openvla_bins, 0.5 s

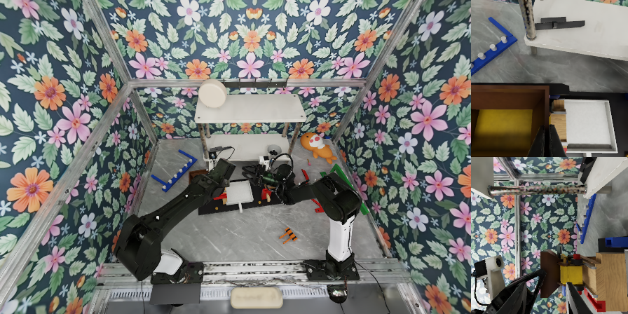R 44 66 891, -94 -28 22, 0 63 78, 39. L -84 86 852, -9 -10 99, 99 -14 8, 6. Camera 908, 0 -63 -78

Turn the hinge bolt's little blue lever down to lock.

128 128 128 128 128 128 108 120 140 112 118 117 130 55
